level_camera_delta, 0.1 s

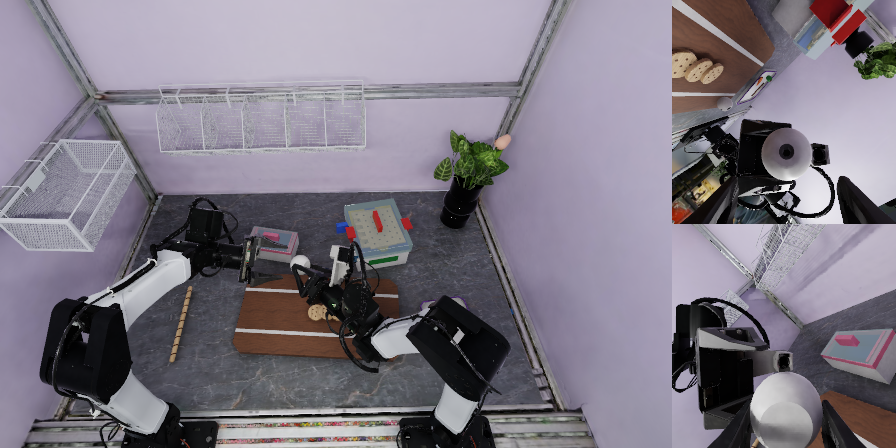R -86 698 442, -71 -6 70, 46 71 53, 47. L -138 685 449, 94 33 7, 18 -67 72, 69. Camera 881, -1 77 64, 100 1 0

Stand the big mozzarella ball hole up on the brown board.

R500500500500500500456 L513503498500501499501
